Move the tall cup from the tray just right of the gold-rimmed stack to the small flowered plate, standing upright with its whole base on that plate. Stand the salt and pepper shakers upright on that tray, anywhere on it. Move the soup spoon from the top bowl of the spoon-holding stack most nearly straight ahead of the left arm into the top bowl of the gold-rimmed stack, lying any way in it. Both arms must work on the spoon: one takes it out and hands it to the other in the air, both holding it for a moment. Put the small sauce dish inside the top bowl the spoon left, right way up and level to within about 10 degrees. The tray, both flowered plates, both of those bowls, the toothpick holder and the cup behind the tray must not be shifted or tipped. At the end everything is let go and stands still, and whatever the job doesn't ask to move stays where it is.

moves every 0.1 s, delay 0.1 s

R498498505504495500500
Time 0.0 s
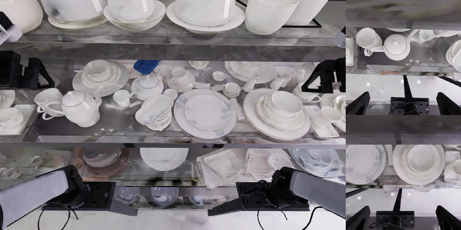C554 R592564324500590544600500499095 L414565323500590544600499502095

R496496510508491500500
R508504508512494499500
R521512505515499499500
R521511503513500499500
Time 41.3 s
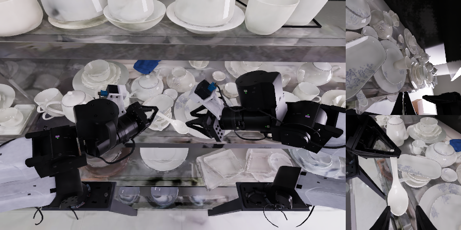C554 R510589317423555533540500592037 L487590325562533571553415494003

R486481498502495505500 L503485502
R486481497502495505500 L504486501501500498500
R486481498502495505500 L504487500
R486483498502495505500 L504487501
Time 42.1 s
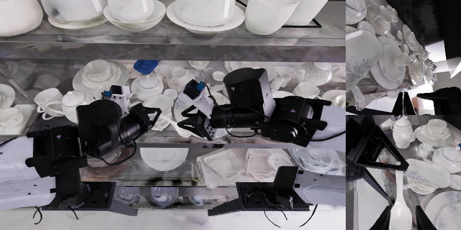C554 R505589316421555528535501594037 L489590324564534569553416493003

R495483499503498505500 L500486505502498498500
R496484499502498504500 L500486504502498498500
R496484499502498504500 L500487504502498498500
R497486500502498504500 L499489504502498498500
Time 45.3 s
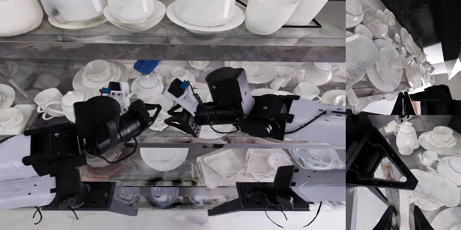C554 R495590319418552526530500595030 L489587325563532571552415492003

R500501501500501500489
R500500500500500500489
R500501500500500500490
R500501500500500500492
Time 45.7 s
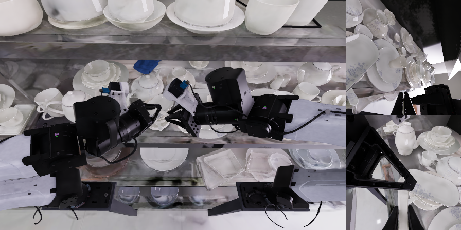C554 R495590319418551527531500595015 L489587325563532571552415492003

R500501500500500500493
R500501500500500500495
R500501500500500500495
R500501500500500500504
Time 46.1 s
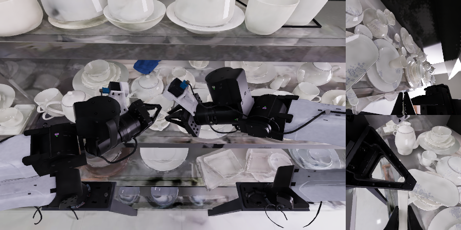C554 R495590319418551527531500595013 L489587325563532571552415492003

hold
hold
hold
L500500500499500500531
L500500500499500500531
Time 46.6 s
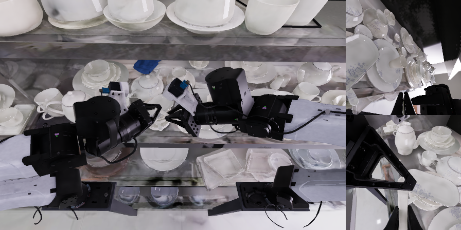C554 R495590319418551527531500595013 L489587325563532571552415492009

L500501500499500500519
R501501499 L499503499
R501502499 L499504499
R501502499 L499504499
R505503498 L499504500
R508504496499499499500 L499504500
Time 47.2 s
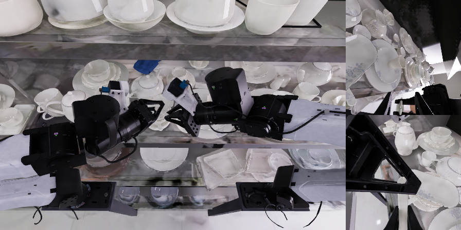C554 R495590319418551527531500595013 L489586325564531571551414492033

R522506501498504499500 L499504500
R534505506499508501500 L499503500
R538505507499510501500 L499503501
R540508512498512501500 L499502501
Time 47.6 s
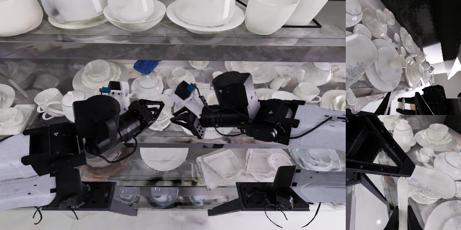C554 R500592319419551530535500594013 L489586325564532570551414492033

R540509515498513500500 L500502501
R544512518497515500500 L500502501
R532510512497510500500
R531510512497510500500 L497499504503497501500
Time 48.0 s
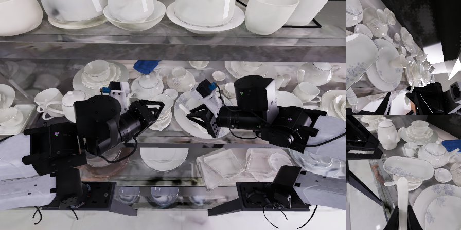C554 R513594325423549541548501588013 L489587325563532570552415493033

R532511513497511500500 L495497508505494502500
R540512516497513500500 L493495511506492503500
R529508510498509500500 L494495510506493502500
R528507510498509501500 L498496511507493504500
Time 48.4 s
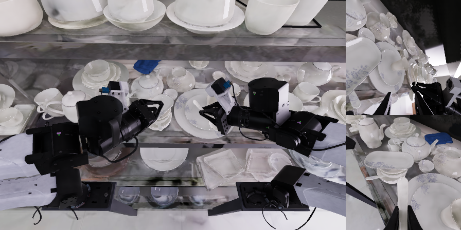C554 R524597331430549552560502580013 L488587326560533573554416494033

R530508512498509501500 L502498513508492507500
R538509516498512501500 L505500515508491510500
R529506512498509501500 L505496512507493507500
R527505510499508501500 L507494512508493507500
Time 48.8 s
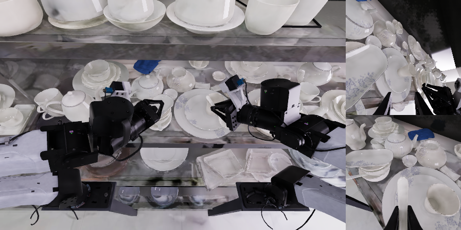C554 R535599336438549561571503570013 L488591330551536578562422495033

R530507511499509501500 L508492514508493508500
R538508515500512501500 L512498516508492511500
R527505510500508501500 L508496512506494509500
R525502510501507501500 L507497511506493509500
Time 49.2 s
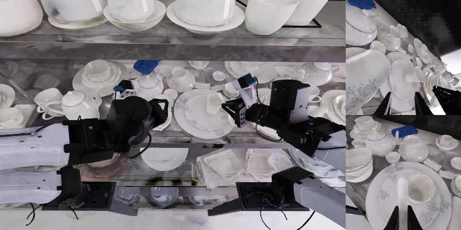C554 R546601341447550568581505559013 L491594334543538582571430496033

R528501511502508501500 L508498513506493511500
R535503514502511501500 L510503515505492514500
R538504514500511500500 L510507516504492516494
R537502515500510500500 L509508516504491518494
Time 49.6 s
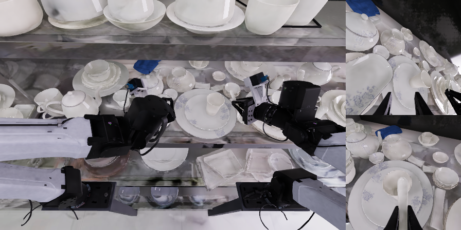C554 R556603345456550575588505548013 L494596338533541585578438499032

R534500513500509500500 L507508514503492517492
R532492516501508500500 L507511514502492520489
R532485519502507500500 L506513515501491522490
R527481518502505500500 L505511513501492520495
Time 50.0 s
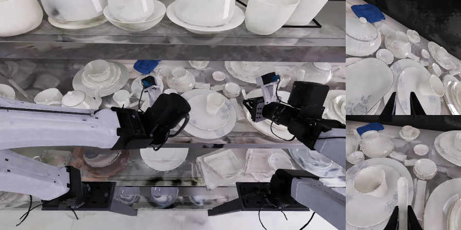C554 R569606349468553579594506534013 L499599343521544587587451504019

R527477519504504500500 L504513514500492522500
R527475519504502500500 L502515515498491524500
R521480514503501500500 L501511513499493520500
R522479515504500500500 L500515514497492522500
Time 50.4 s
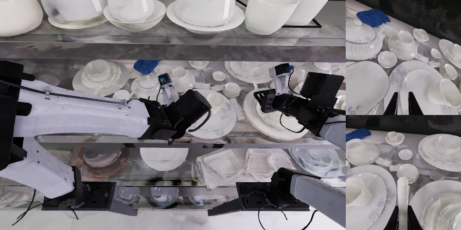C554 R579601356475551582596506526013 L504603348508548587594466510016

R524479514506499500500 L496517518495491525500
R531479514507499500500 L502519526494490526500
R532478514510498499500 L501521529492490527500
R529478511512496498500 L496522528492491525500
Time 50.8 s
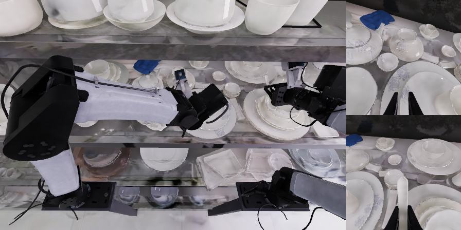C554 R589598360478549584597506522013 L509607355493553584597484518016

R527479510514495498500 L493521528493491522500
R528483508514495497500 L488520526494492520500
R528485507514496497500 L487520525495493518500
R527493506512498496500 L486518523496494516500
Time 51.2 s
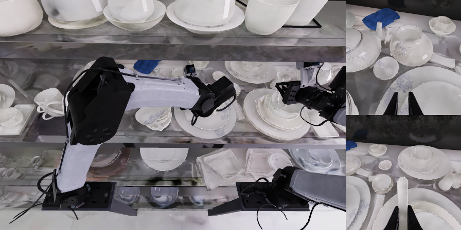C554 R600596362480542588598503520013 L511614366478557579597500526016

R525500505509499496500 L486517520496495514500
R516501503506498497500 L487511512498497512500
R508508501503498498500 L488511511498498512500
R501512500501497499500 L488511511498498512500
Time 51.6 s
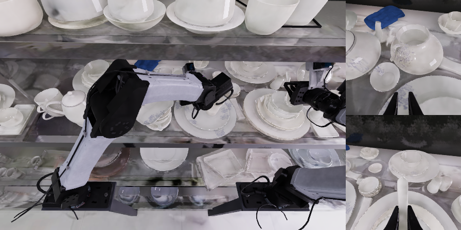C554 R608597364483537591598500518013 L509618373471558576595507531016

R499511499 L491510510498499510500
R498512499499498500500 L488511510498498510500
R498509500 L488510508498499510500
R498509500 L491508508498499509500
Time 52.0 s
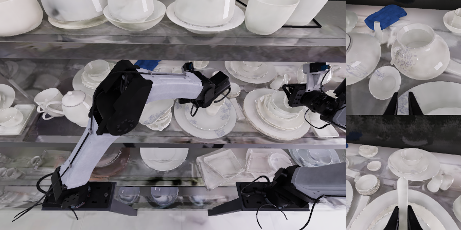C554 R608600364483537591598499519013 L508620376468559574594511532016

R499510499499498501500 L491509506498499509500
R498509499 L491509506498499509500
R497507499498498501500 L490509505498499509500
R497506498 L491508503499499508500
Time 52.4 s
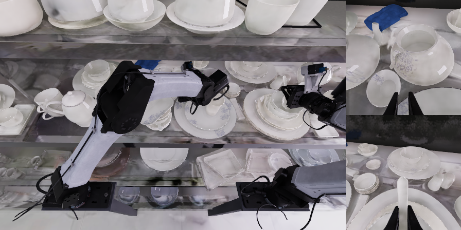C554 R609603364483538591598500519013 L507622379466559573593513533016

R497505498 L491508503499499508500
R497504498 L491508504499499507500
R497504498 L492507503499499507500
R497504498 L493506502499500507500
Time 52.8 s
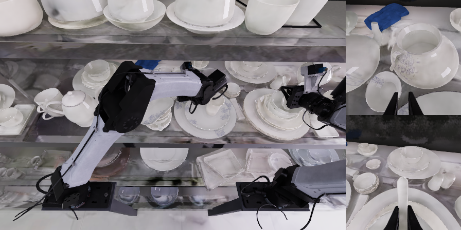C554 R609603364483538591598500519013 L506623380464559573593514534016

R497504498 L494504501499500507500
R497504498 L495504499499500507500
R497503498 L495504499500500506500
R497502499 L495505499500500507500
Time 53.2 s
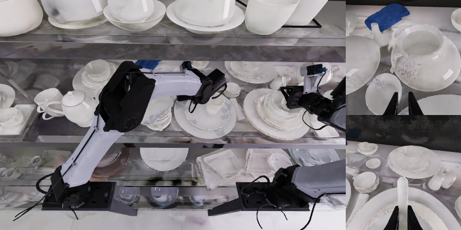C554 R608604364482539591598500520013 L506623381464559572593514534016

R498501499 L495505499500500506500
L495504498500500505500
L497500499
L499498499
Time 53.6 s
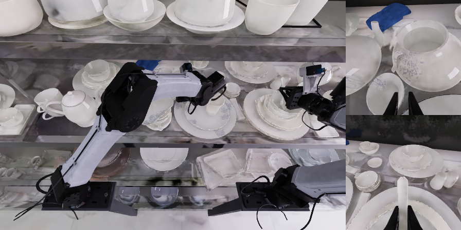C554 R608604364481539590598501521013 L505625381461558572592519534016

hold
hold
hold
hold
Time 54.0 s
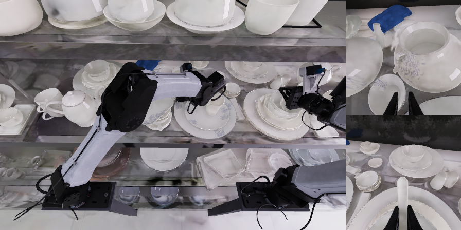C554 R608604364481539590598501521013 L504624381461557572592520534016

R501500500501500500518
R501500500501500500518
R500500500500500500512
hold
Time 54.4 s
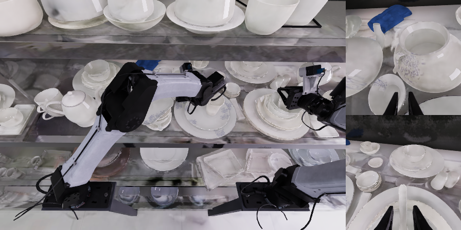C554 R608604364480539590598501521030 L504624381461557572592520534016

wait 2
R497502496498499502500
R493504491495498504500
R499488491498500502500
R506470492502501500500
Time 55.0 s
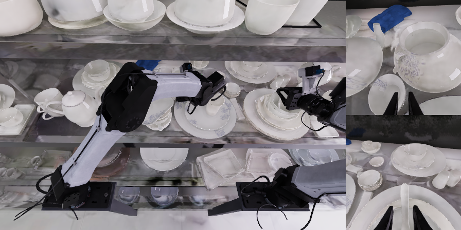C554 R607605363479540589597503522030 L504624381461557572592520534016

R521467501506505500500
R531473511507507502500
R538489515504508506507
R543497516502510509507
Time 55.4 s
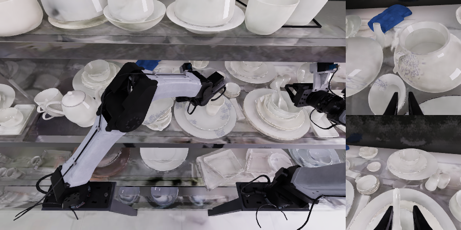C554 R612599363483537591598503518031 L504624381460557572592520534016

R540495514503509507500
R541490514505509505510
R542488515506510504510
R542488515506510503505
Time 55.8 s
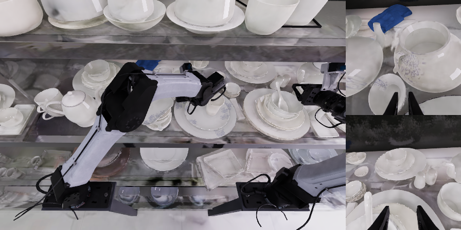C554 R625601366489536593599511508043 L504624381460557572592520534016

R542493518504511502507
R544498521503512501507
R540499519502512500500
R539505521501513499500
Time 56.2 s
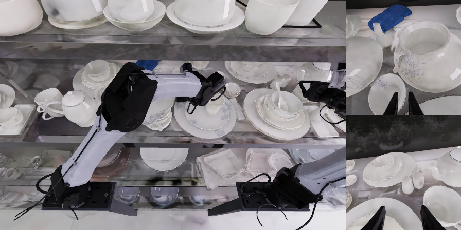C554 R636603372496534594599516499052 L504624381460557572592520534016

R538507525499515498500
R531504522499512498500
R525506524498513497500
R519506528496513496500
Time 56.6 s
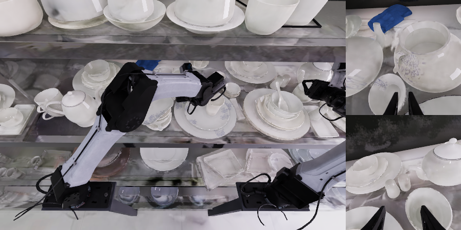C554 R644607376504536593598516489052 L504624381460557572592520534016

R511508534495514494500
R506508534493514494500
R498507528492514494500
R494504523492513495500
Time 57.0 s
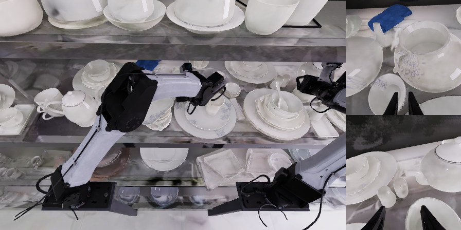C554 R643611386513541590598510481052 L504624381460557572592520534016

R491505518491512496500
R490506514491511497500
R497504509494510498500
R498504507495509498500
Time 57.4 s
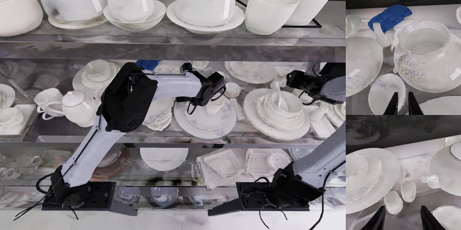C554 R637612392519547586597505475052 L504624381460557572592520534016

R499503506495508498500
R498502507496507498500
R497502508496505499500
R499502507497505499500
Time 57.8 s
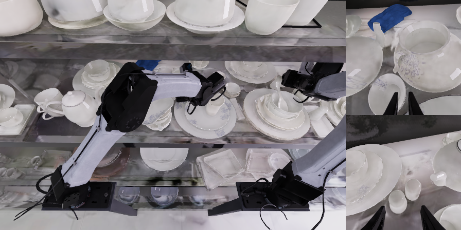C554 R634614394523550583596502472052 L504624381461557572592520534016

R499503507497505499500
R499502506497504499500
R498501507498503499500
R499499508499503500500
